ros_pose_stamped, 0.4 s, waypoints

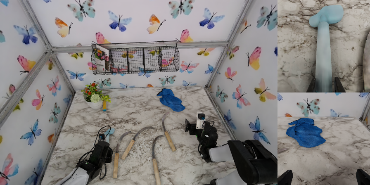R 376 -315 88, 96 -4 -28, -4 -100 2, 93. L 245 238 24, 64 -1 -77, -1 -100 0, 25. Camera -51 46 831, 68 -2 -73, -5 -100 -1
right_pose: {position: {x: 0.3761, y: -0.3151, z: 0.0882}, orientation: {x: 0.801, y: -0.009, z: 0.598, w: 0.017}}
right_gripper: {position: 0.0928}
left_pose: {position: {x: 0.2454, y: 0.2383, z: 0.0238}, orientation: {x: 0.941, y: -0.007, z: 0.339, w: 0.001}}
left_gripper: {position: 0.0246}

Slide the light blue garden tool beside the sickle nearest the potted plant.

right_pose: {position: {x: 0.3762, y: -0.3151, z: 0.0884}, orientation: {x: 0.801, y: -0.009, z: 0.599, w: 0.017}}
left_pose: {position: {x: 0.2454, y: 0.2384, z: 0.0238}, orientation: {x: 0.941, y: -0.007, z: 0.339, w: 0.001}}
left_gripper: {position: 0.0478}
